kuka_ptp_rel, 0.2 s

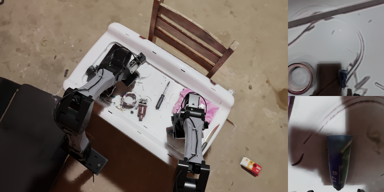R joints 25 115 87 -64 -10 75, 315 -44 43, -13 14 -98, -77 -64 1, 47. L joints 8 103 65 -25 11 20, 413 260 47, 44 -12 -89, -26 -97 1, 41. Camera 66 -53 1228, 24 17 -96, 58 -82 0

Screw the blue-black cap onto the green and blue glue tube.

R: GRIP(46.2)
L: PTP_REL {A1 -0.73, A2 0.40, A3 -1.17, A4 1.44, A5 -0.32, A6 -0.66}
L: GRIP(33.0)
